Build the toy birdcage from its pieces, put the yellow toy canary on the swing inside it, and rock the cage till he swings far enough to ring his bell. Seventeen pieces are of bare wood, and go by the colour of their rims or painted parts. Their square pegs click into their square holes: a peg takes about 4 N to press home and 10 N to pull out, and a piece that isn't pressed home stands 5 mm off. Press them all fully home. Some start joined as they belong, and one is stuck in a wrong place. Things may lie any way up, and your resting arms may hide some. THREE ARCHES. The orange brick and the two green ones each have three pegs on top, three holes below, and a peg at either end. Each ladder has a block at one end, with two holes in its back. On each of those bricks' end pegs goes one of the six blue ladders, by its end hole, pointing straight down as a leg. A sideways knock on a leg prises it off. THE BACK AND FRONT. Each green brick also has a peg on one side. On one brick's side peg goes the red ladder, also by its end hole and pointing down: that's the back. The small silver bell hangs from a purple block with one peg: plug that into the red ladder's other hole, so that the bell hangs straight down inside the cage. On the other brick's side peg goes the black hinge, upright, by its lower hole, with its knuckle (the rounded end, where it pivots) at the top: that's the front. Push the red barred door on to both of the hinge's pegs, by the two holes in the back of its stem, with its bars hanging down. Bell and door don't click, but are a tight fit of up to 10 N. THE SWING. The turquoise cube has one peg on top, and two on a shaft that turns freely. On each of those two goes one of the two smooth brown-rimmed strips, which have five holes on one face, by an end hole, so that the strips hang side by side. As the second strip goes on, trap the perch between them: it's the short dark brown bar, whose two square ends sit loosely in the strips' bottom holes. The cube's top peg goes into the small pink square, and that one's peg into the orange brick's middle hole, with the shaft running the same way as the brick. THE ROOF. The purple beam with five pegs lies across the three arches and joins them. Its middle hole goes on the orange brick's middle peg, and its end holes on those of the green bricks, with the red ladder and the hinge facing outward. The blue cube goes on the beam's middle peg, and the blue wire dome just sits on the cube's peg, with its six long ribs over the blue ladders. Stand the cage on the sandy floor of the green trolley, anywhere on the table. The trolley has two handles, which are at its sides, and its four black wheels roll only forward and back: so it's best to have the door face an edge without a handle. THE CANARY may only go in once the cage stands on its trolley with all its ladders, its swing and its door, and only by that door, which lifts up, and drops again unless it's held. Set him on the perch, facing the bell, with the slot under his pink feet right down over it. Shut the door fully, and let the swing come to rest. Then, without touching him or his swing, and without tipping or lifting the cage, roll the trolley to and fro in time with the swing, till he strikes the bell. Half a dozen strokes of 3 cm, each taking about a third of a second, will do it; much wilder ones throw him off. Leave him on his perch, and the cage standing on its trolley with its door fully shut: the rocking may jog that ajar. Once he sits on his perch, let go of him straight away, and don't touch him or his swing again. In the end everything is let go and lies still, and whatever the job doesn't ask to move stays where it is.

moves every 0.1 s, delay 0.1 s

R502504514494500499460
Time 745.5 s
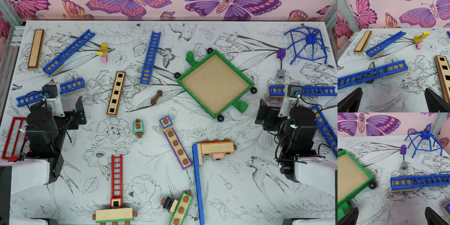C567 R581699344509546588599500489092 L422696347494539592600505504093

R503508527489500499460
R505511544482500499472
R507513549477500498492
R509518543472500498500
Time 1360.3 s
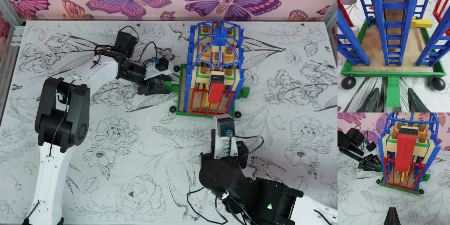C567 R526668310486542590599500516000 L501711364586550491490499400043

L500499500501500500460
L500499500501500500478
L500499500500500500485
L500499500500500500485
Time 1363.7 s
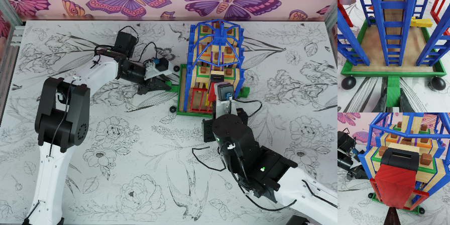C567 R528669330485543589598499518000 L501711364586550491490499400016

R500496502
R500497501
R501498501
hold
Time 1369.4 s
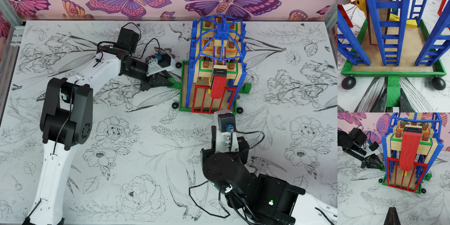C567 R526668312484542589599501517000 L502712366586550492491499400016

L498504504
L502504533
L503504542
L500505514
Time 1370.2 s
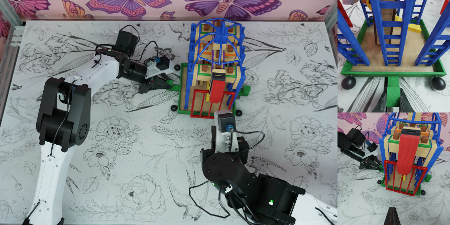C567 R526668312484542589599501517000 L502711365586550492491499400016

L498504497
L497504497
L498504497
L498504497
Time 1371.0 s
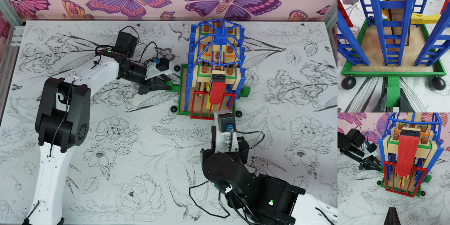C567 R526668312484542589599501517000 L502712364586550492491499400016

L500504499
L500503499
L500503499
L500503499
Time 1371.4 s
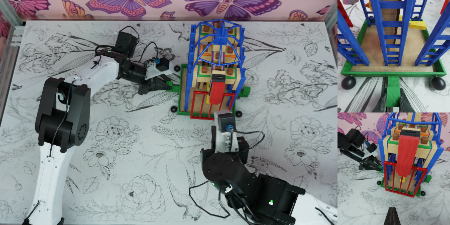C567 R526668312484542589599501517000 L502712364586550492491499400016

L500503499
L500503499
L500503499
L500503499
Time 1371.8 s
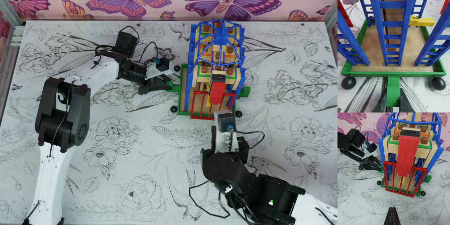C567 R526668312484542589599501517000 L502711364586550492491499400016

L500503499
L500503499
L500503499
L500503499
L500503500
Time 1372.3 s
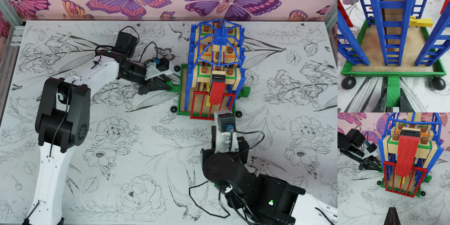C567 R526668312484542589599501517000 L502711364586550491491499400016

L500503500
L500503500
L500503500
L500503500
R502500515 L500503500
R504500526501501500500 L499503500
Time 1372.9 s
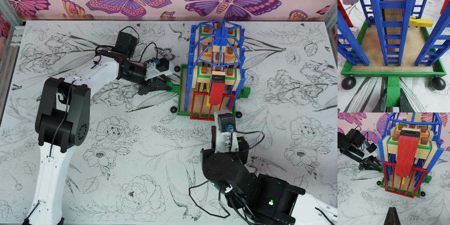C567 R526668312484542589599501517000 L502711364586550491490499400016

R504499533 L499503500
R498498528 L500502500
R495496523501497500500 L500502500
R493494520502497501500 L500502500
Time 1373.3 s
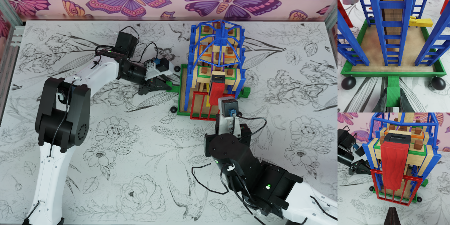C567 R530670321488543589599499513000 L502711364586550491490500400016

R493491515502497502500 L500502500
R493488514503497503500 L500502500
R493486513503498503500 L500502500
R493486514503498503500 L500502500
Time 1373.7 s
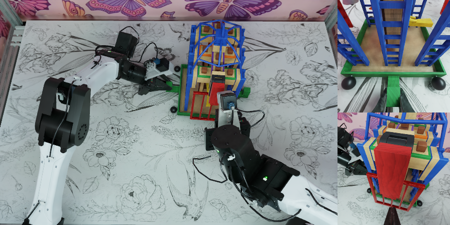C567 R530671325488544589599498515000 L502711364586550491490500400016

R493487511502498503500 L500502500
R494487511502499503500 L500502500
R494487512503499502500 L500502500
R494488512503499502500
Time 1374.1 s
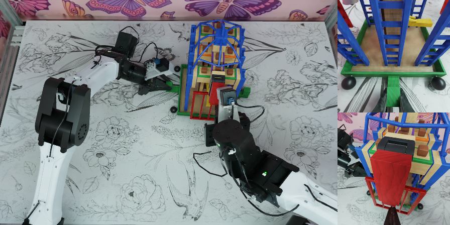C567 R530671327487544589599498515000 L502711364586550491490500400016

R495488510503499503500 L499502500
R495486508503499503500
R494486507503499503500
R494486507503500503500
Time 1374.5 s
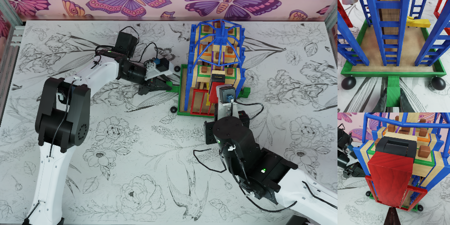C567 R530671329487545588599498516000 L502711364586550491490500400016

R495486506503500503500
R495486506503500503500
R496487505503500503500 L500502500
R498491504
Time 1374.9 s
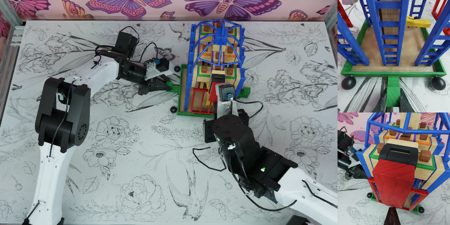C567 R529670330486544589599499516000 L502711364586550491490500400016

R499495503
R500498502
R500498501
R500498501
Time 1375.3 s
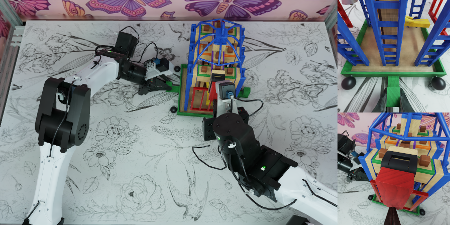C567 R528668330485543589599500516000 L502711364586550491490500400016

R500498501 L500502500
hold
R500498501 L500502500
hold
R499499487
R498499475
R500499475
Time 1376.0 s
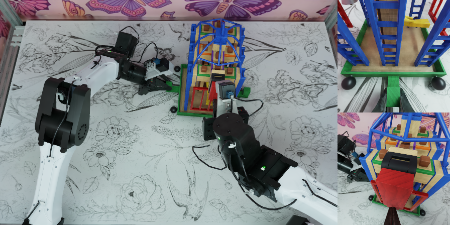C567 R528667330485541590599500517000 L502711364586550491490500400016

R503506471
R508517472495503496500
R508522470494502495500
R509524472494502494500
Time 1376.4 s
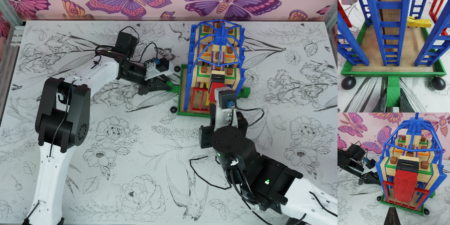C567 R525662323482536591598504518000 L502711364586550491490500401016

R511525476494502494500
R511525480494503494500
R511525482494502494500
R511523482495502494500
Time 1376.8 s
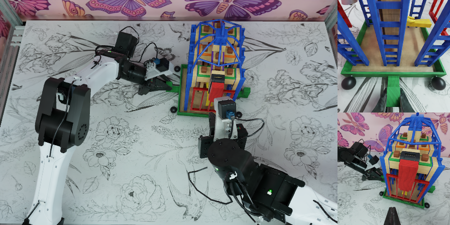C567 R524662318482537591598505518000 L502711364586550491490500401016

R511523482495502494500
R510522482495502494500
R511522486495502493500
R512522489495502493500
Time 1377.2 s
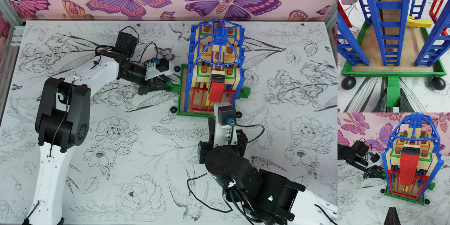C567 R524663315482537591598505517000 L502711364586550491490500401016

R512521491496501493500
R511520491496501494500
R510519491496501494500
R509520492496501494500
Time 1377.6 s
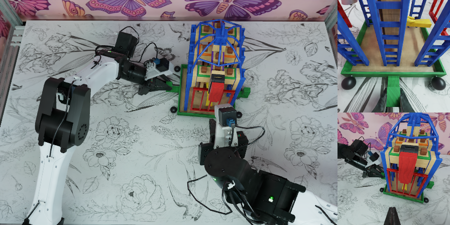C567 R525663315483538591599505516000 L502711364586550491490500401016

R508518493496500494500
R506512496497500496500
R504505497
R501501499
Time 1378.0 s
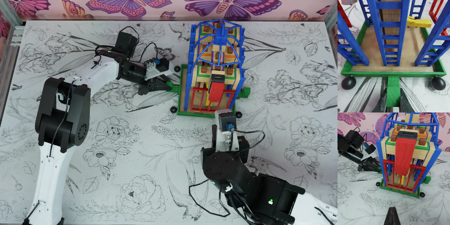C567 R527668313485542590599501516000 L502711364586550491490500401016

hold
hold
hold
R499500500500500500540 L500502500500500500529
R499500500500500500540 L500502500500500500529
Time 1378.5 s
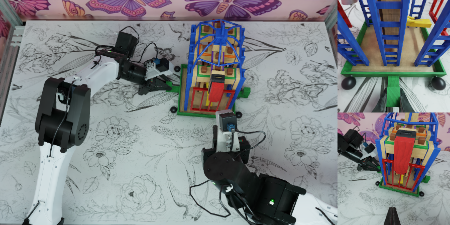C567 R527668313485542590599500516007 L502712364586550491490500401018

R499500500500500500532 L500501500499500501523
R499500500500500500507 L501488503
L500485506
L500486506
